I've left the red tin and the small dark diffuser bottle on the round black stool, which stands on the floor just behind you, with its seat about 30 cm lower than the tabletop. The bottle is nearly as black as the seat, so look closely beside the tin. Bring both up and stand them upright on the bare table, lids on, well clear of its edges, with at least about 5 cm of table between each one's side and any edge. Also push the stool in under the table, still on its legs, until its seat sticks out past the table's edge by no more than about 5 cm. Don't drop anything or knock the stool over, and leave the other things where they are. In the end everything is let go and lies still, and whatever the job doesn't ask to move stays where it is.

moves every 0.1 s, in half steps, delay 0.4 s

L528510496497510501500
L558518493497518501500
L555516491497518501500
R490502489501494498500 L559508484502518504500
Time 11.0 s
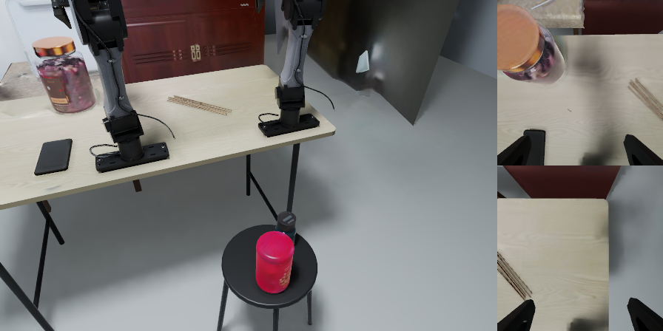C538 R517563550475587542591506541092 L383562497482586547595502533092

R480502479503486495500 L562508482502520504500
R474502470506482494500 L577516481501526503500
R471496459510476492500 L577518481501526503500
R471492455514474492500 L576522478501526503500
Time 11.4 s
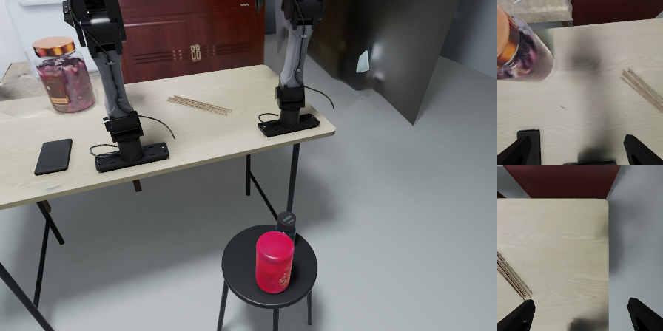C538 R517563550475587542591506541092 L391566496487588546597502523092

R471492455515472490500 L574526477501526503500
R483494471512480491500 L549514485503516502500
R483496474514480492500 L546514486505516503500
R479500469515476490500 L553518485505520503500
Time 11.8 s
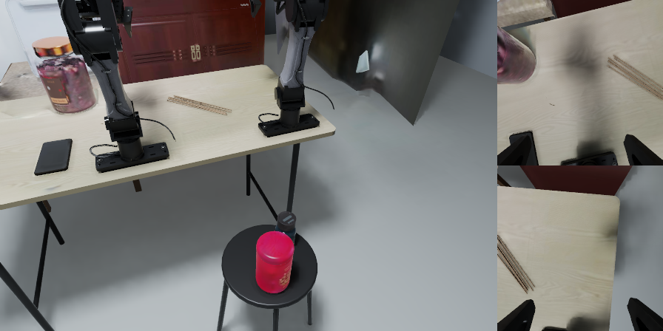C538 R512565544472588539585505552092 L405571493496589545600502505092

R473500460516472489500 L566524479503526502500
R470496456520468491500 L568526476504526500500
R474496458520468491500 L567526475505526499500
R476500462520470491500 L561526476505524499500
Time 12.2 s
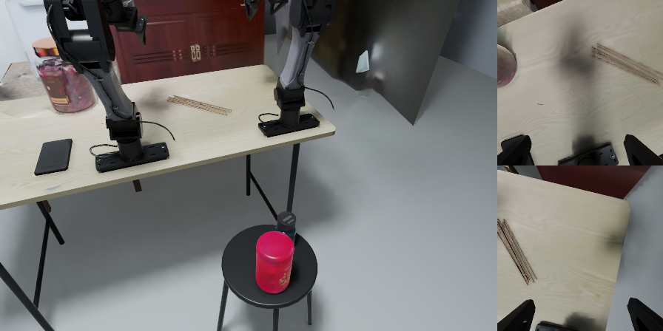C538 R507567538470588537578501563092 L415576489502590543599503490092

R477500465519470492500 L560526478505524499500
R477502465519470492500 L562528479505526499500
R479502469519472492500 L557528478505524496500
R478502466520470494500 L558528477505524496500
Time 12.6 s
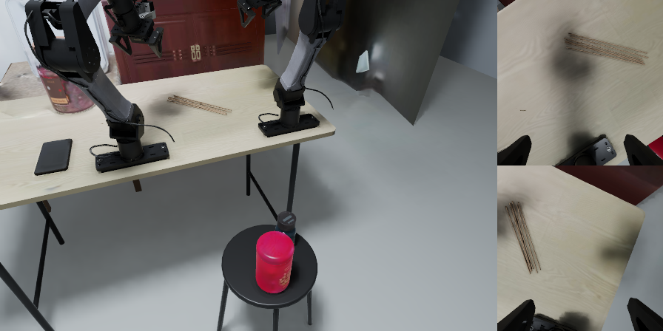C538 R501568529466587535564494577092 L428582484510591541596502471092

R480502467520470494500 L559528475506524494500
R482502468519472495500 L558526477506524494500
R483502471520472498500 L558528477506524494500
R483504471520472498500 L561530476506526494500
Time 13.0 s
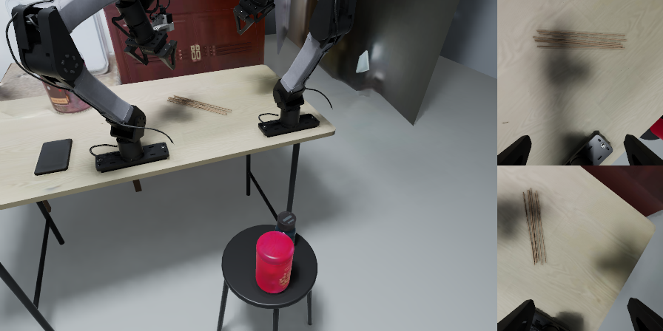C538 R497570521463587532548488587092 L438588479517591537589502454092

R483504471520472498500 L559528475507524492500
R483502471520472498500 L559528472507524492500
R482504473519472500500 L561526469508524491500
R482504475517474499500 L560526471508524491500
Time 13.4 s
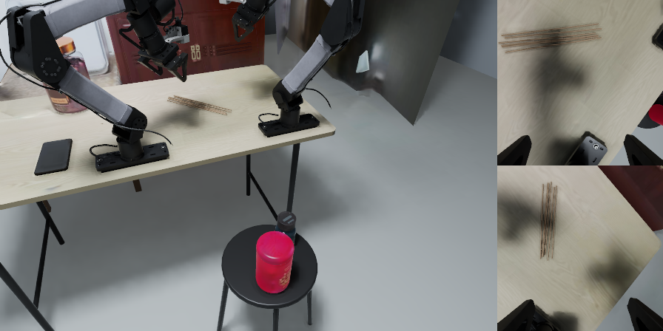C538 R494573513460587529531483593092 L448595472525592531578500438092

R485506475518472501500 L561528469506524490500
R483506474518472501500 L562528467506524490500
R484506472518472501500 L564528464506524490500
R483504474518472501500 L563532461504526489500
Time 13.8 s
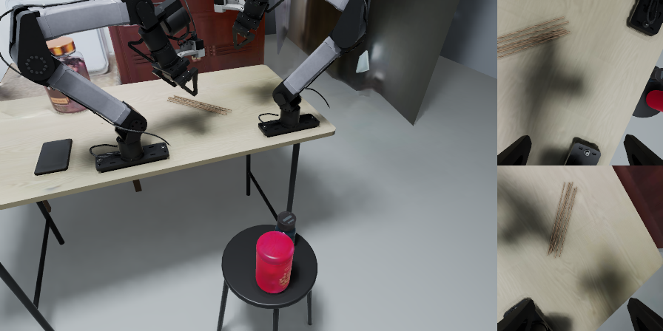C538 R491575506458587526513478597092 L457601465531592525565499424092

R483506474517472503500 L564534459504524489500
R485506475517472503500 L562534458504524489500
R484506472519472504500 L566532453504526489500
R484506472517472506500 L564530452504526486500
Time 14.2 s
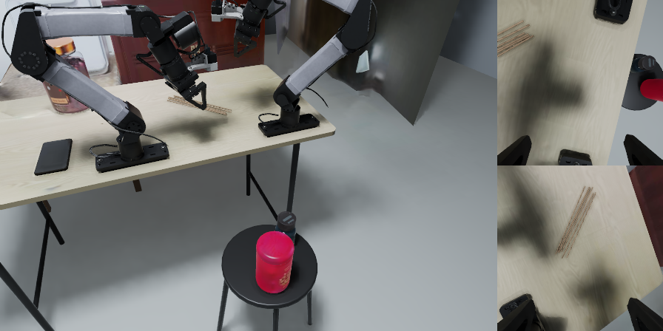C538 R489578499455587522494473596092 L465608457537591520550498414092

R483508474517472506500 L564532448504526486500
R487500487515484507500 L549518469504516486500
R485500486514482508500 L548518466504516486500
R485502482514480508500 L551520458502518485500
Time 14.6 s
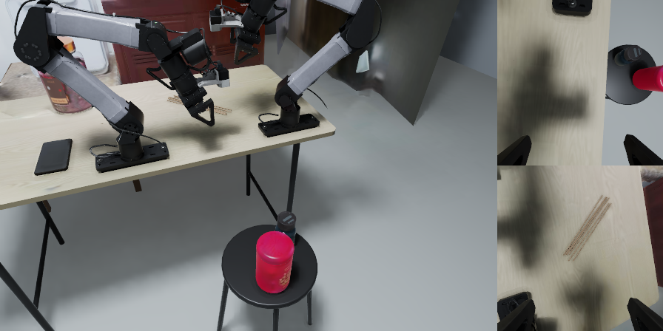C538 R487582492453587517476469592092 L473615448541591513534498406092

R486508473513474506500 L555532440503526488500
R487500483512482507500 L544520459502518489500
R485500482512482507500 L544518459501518487500
R485504479514480508500 L546520451500520484500
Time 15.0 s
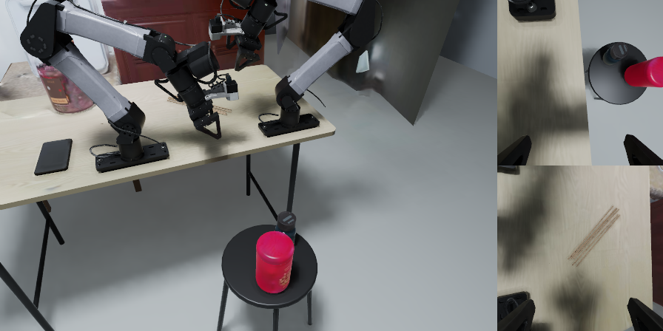C538 R486585487452587515464465587092 L479620440545589507521497402092

R485510470515474507500 L547532433502528485500
R488504481512482507500 L539522451501520487500
R488502481511482509500 L542518450500520484500
R487502478511480509500 L545518445500524481500
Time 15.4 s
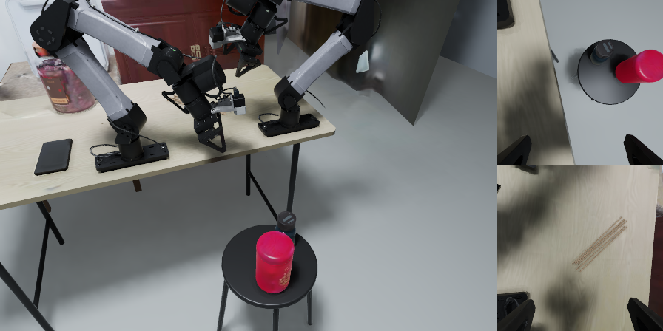C538 R486587482451587511452463579092 L484626432547588502509497400092

R488508469511474509500 L543532428501530482500
R489502479508482510500 L535520446502524485500
R489504479510480511500 L536518444500524484500
R489504475510478511500 L539518439500526481500
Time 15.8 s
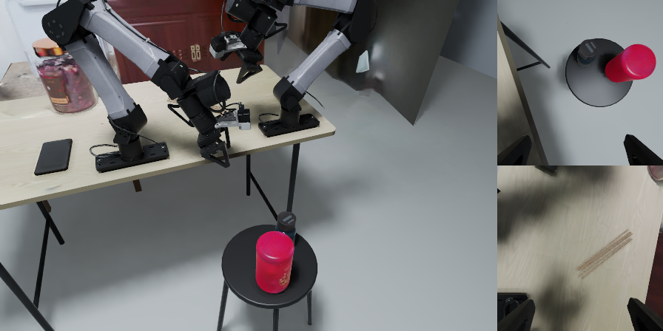C538 R485590477451587508441460570092 L487632423549587496497497400092

R490510466513472510500 L538532425500532484500
R488504477510480511500 L529524440499526486500
R488504477510482511500 L532522440499526483500
R488504474510480511500 L533524433499528483500
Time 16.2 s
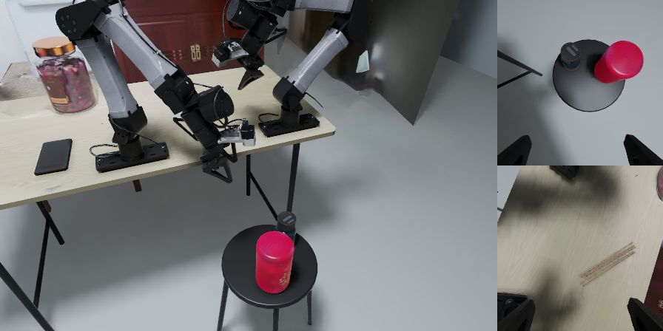C538 R486593471451587504432458560092 L491637414551585490484498401092

R491510464511474509500 L530538423500532484500
R491506476508482510500 L525526438499526486500
R492506474508480510500 L533524441498522485500
R492510467510476511500 L542528439497522486500
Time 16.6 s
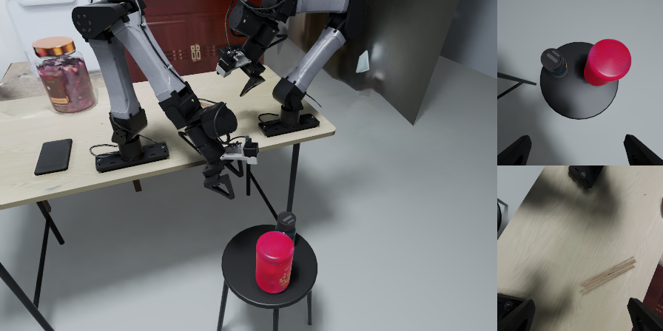C538 R486596466450587500424456548092 L493644406551584484471500404092

R494514459511472509500 L539540435497524489500
R498520452513466510500 L541548443499520495500
R500524446514462511500 L541552452498514499500
R496516460510472511500 L536532463497510498500
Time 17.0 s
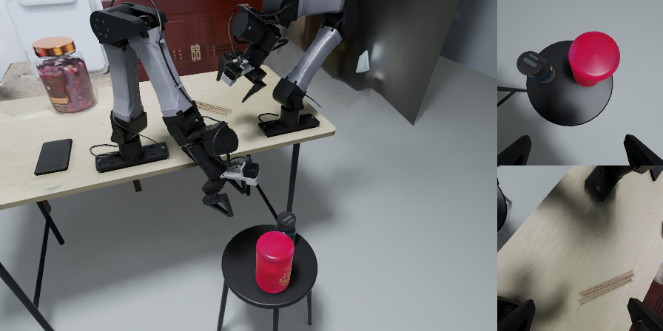C538 R487599461450586496419454536092 L493654399549585481461502408092

R497516458510472511500 L525510471496508495500
R498518452512466512500 L517492475495508492500
R508528440513458513500 L516490477495506492500
R512532437513454513500 L515492479496506495500
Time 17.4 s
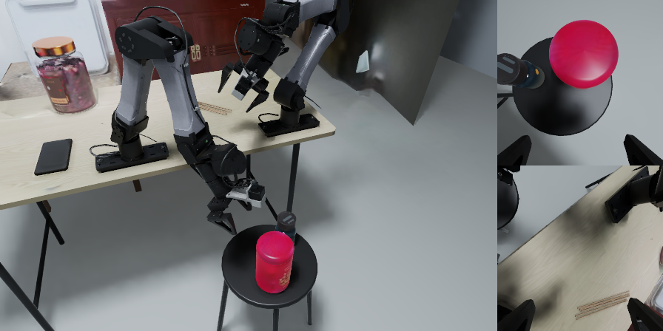C538 R490604453451587491413453514092 L497665394545587481456503410092

R514530438512454514500 L514492480496506495500
R516528439511454513500 L512494484496506495500
R518528439510454515500 L504498489
R520528440510454515500 L500502496
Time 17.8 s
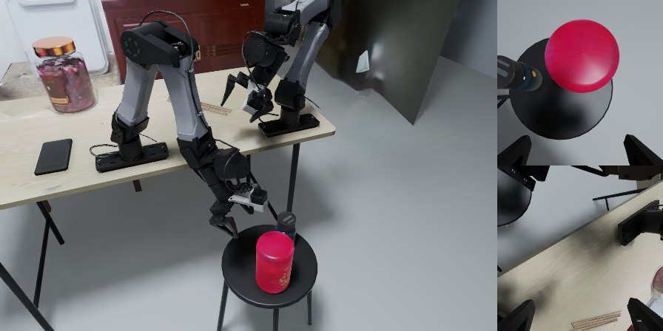C538 R493610445453587487413452492092 L497664394546586480455503411092

R523530442510452515500 L499502497
R525528443509452517500
R529530445507452516500
R530530446507452516500
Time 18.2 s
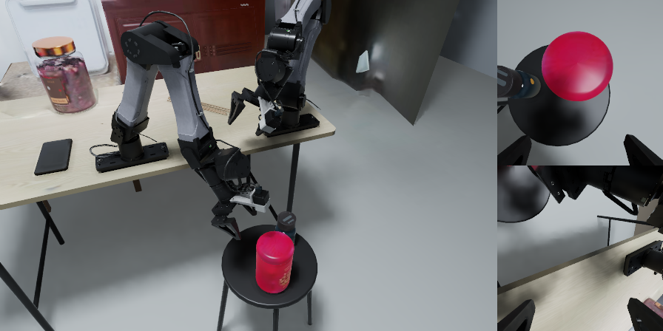C538 R499617436456588482419453465092 L499664392547585477453503412092

R531530449507452516500
R534532451505450515500
R535534453505450515500
R538534455505448515500
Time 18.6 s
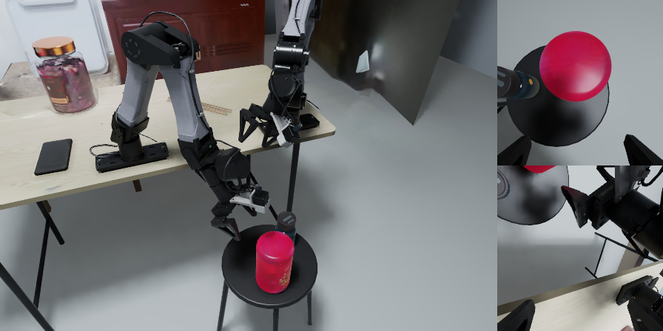C538 R505624430459588476433453442092 L499664391547585477453502412092

R541536455504448512500
R543538456504448512500
R543540460504446509500
R544542461504446509500
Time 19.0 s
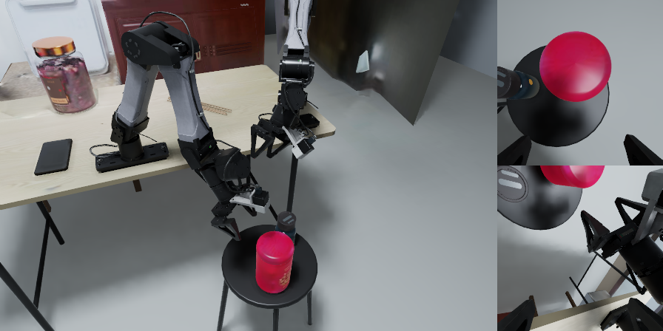C538 R512632425461588472454455424092 L499664391547585477453502412092

R542544465504446509500
R543546463505444508500
R541548466505444508500
R540548468505444508500
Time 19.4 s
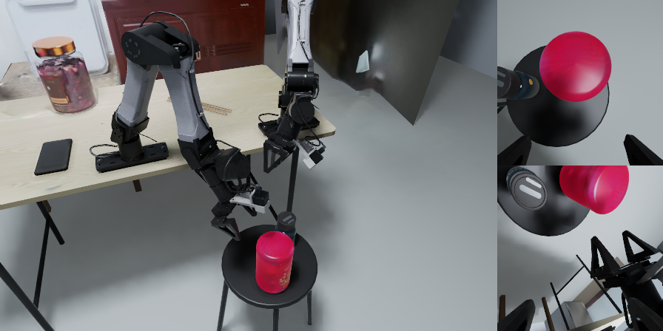C538 R517640422465588468477459412092 L499664391547585477453502412092

R541552471506444506500
R540554473508444507500
R536556475509450505500
R532550477510458503500
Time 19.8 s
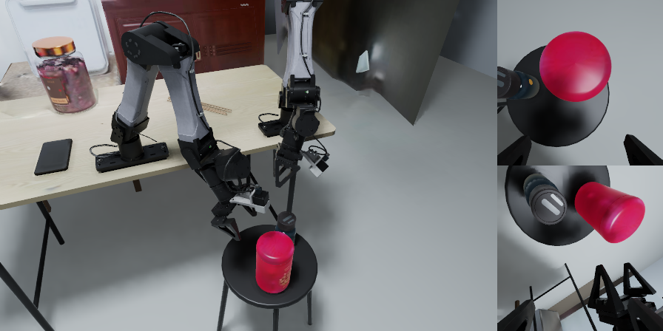C538 R523649420470590468503467406092 L499664391547585477453502412092

R526542480508466502500
R522524476503476499500
R516518470501484498500
R514516469499490497500
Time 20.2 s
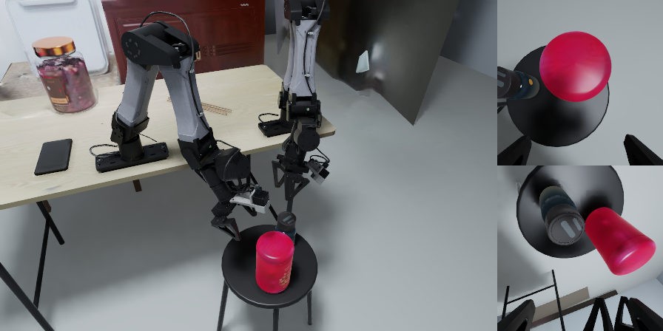C538 R527660421475592471526478406092 L499664391547585477453502412092

R512520477501492498500
R509520485504494498500
R511518486504494498500
R510516483504496498500
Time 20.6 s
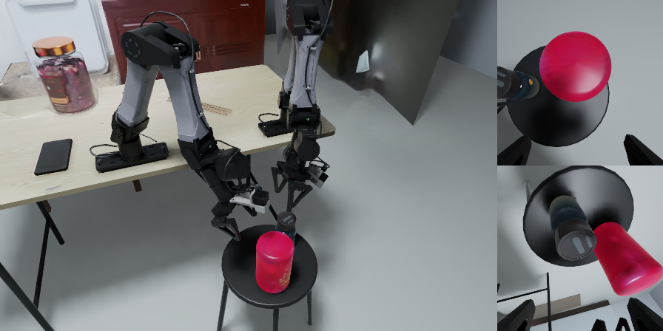C538 R528665420476593473533482408092 L499664391547585477453502412092

R508516486504496498500
R509514489504496498500
R510510492
R510506492
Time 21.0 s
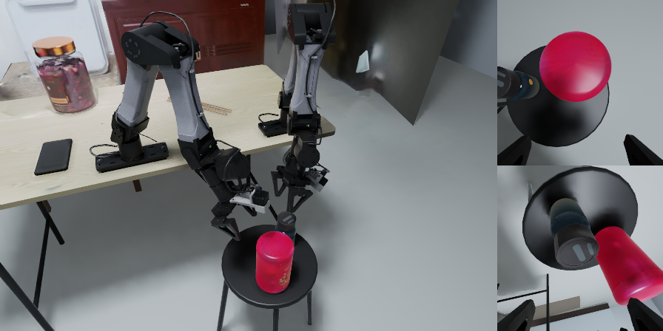C538 R528668419476594476534485407092 L499664391547585477453502412092

R510504492
R510504492
R510504492
R510504492
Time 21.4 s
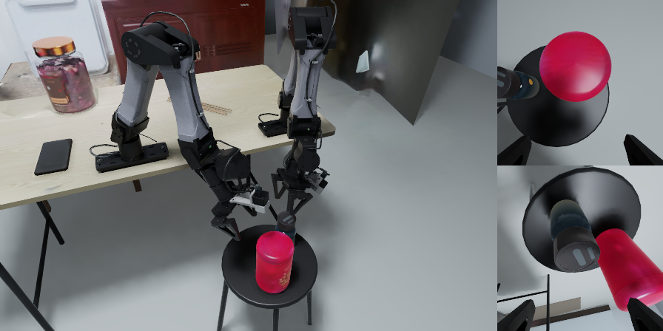C538 R528669419476594477535486407092 L499664391547585477453502412092

R507502492
R505502496
hold
hold
hold
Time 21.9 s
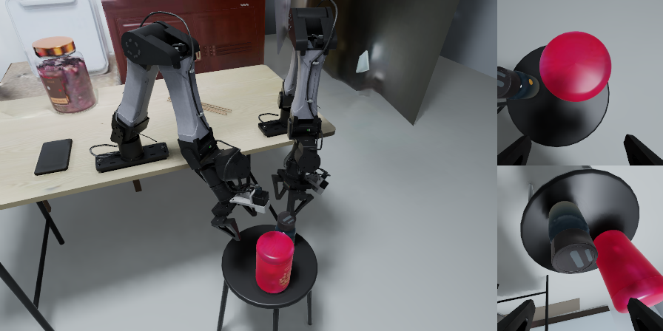C538 R529670418477595477536486408092 L499664391547585477453502412092

hold
hold
R504516498506498501500 L510520499503498507500
R509534496511496502500 L521540496505498510500
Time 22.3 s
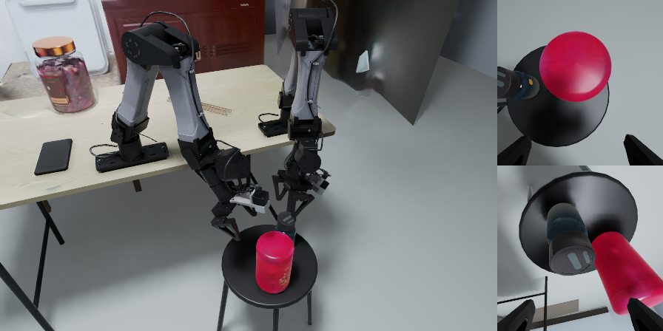C538 R529670418478595477536486408092 L499664391547585477453502412092

R511554497517496503500 L526564495508498514500
R508564502520496502500 L517582503509496520500
R502546504515498502500 L501566510510496518500
R498548508514500504500 L499564509509498517500
R497554510515502502500 L506562506508498514500
R496568511517502503500 L515560502505498510500
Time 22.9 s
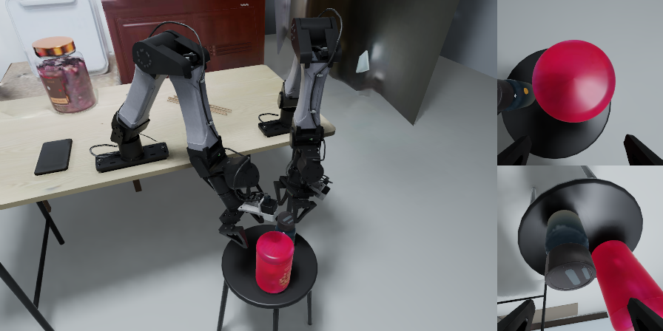C538 R531677416478596483539493408092 L505671388545586478453502412092

R494572513517502503500 L510556503505498510500
R495560509514502504500 L499534509504498509500
R495552509512502503500 L496518511505498508500
R496538507508502502500 L491510515505498508500
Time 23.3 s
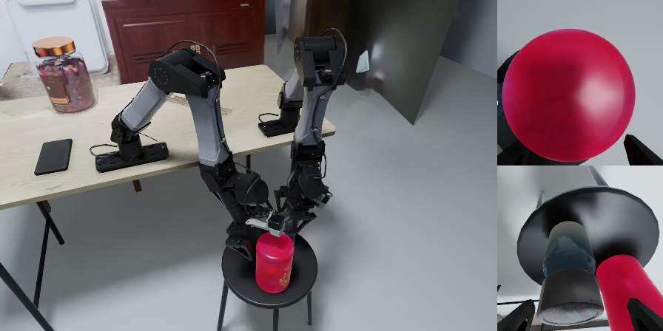C538 R531687416477597490539500408092 L508681386542589480452502412092

R496528514508502502500 L491510515505498508500
R496516519508502502500 L489510514505498508500
R495508516506502501500 L489510514503498507500
R496504514505502503492 L489508514503498507500
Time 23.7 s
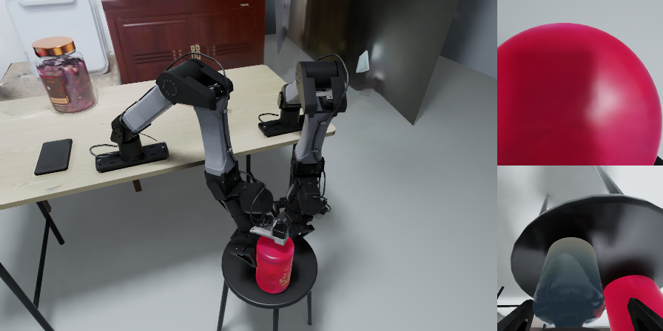C538 R531696415477597495539505408092 L509684385541589480452502412092

R495504516505502503492 L492508514503498507500
R494504517506502501484 L493506512
R494502517506502501484 L494504506
R495502516503502502484
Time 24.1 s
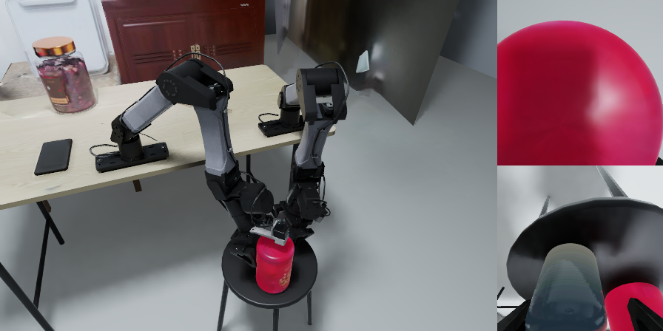C538 R531698415477597496539505408089 L509684386540590481452502412092

R494500513503502502484
R494500513503502502484
R496500511503502502484
R498500511504502500492
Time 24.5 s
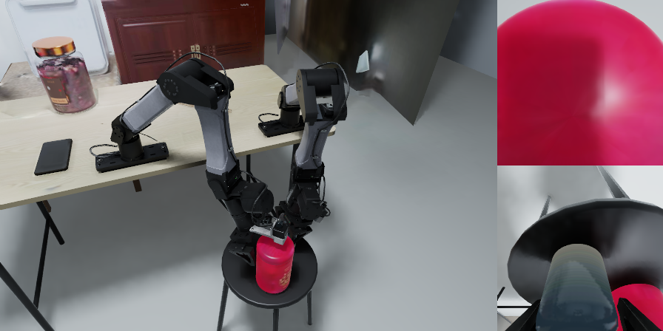C538 R531698416477597496539506408067 L508685387538591482453502412092

R498500508503502499492
R501490510503500499492
R505480510
R512460512
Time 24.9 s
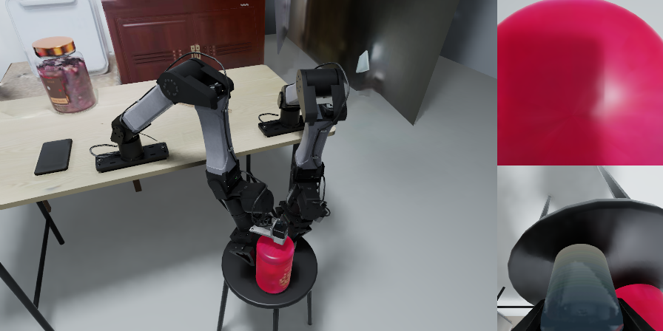C538 R531698416476597497539506408064 L508685387538591482453502412092

R517442515
R523426504
R524422487
R521430480493502500490
R515446486
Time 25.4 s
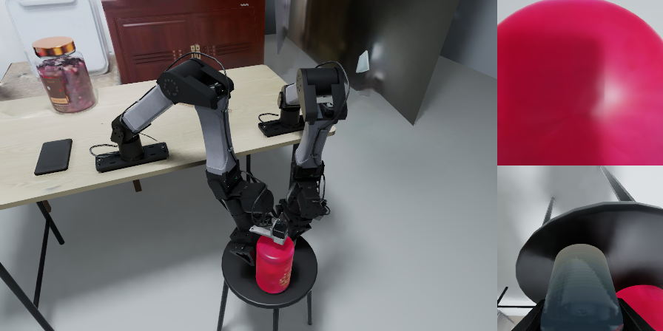C538 R532696420476597501539510408065 L508685387538591482453502412092

R512454496
R507458500
R507458497
R507458492
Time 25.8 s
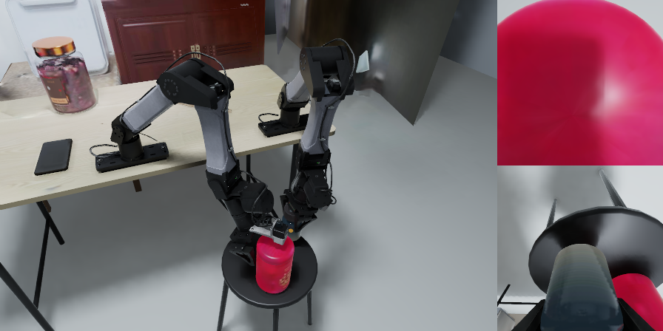C538 R536687419477597499539508408064 L508685387538591482453502412092

R508460486495498501490
R508460486493498500490
R507462488495498501490
R506466490
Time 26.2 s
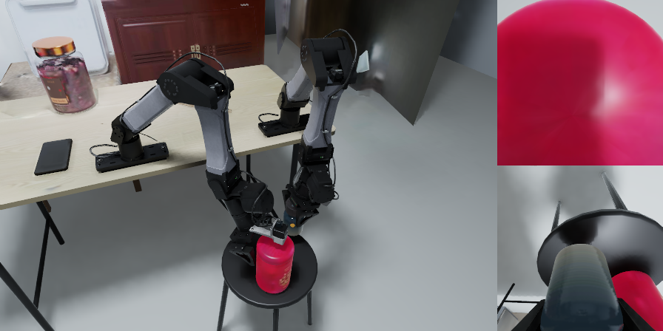C538 R536684421477597501538510408064 L508685387538591482453502412092

R506472487
R504476486495500501490
R502476485495500501490
R501476482492498502490
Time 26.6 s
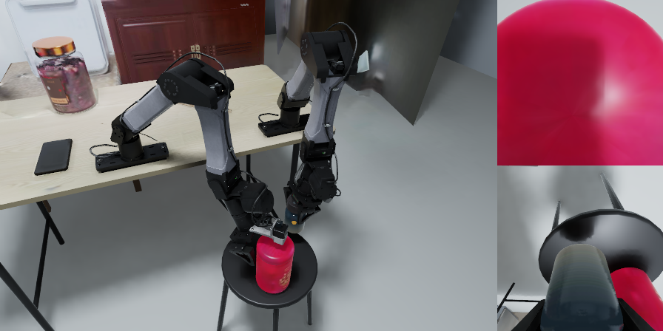C538 R537681421477597501538510408064 L508685387538591482453502412092

R502476480492498502490
R501480482492498502490
R499490490
R497496498
